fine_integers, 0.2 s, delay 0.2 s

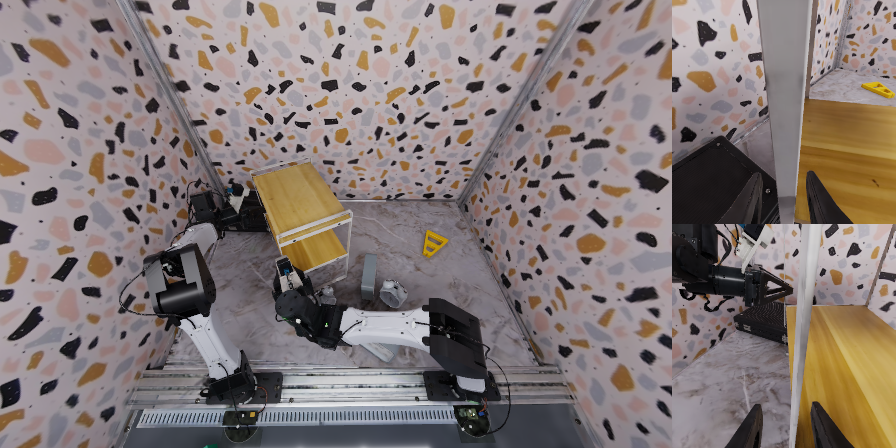R 260 198 204, 89 42 -20, 43 -90 2, 33. L 516 316 205, 60 -78 -18, -79 -61 1, 34. Camera -57 66 791, 64 -2 -77, -1 -100 2
26022,19780,20430,-21844,-5186,-17986,3294,51622,31586,20479,18427,-8966,15319,3431

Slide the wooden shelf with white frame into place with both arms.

26115,19578,20694,-21733,-5001,-17976,1413,51622,31586,20479,18432,-8975,15314,1523
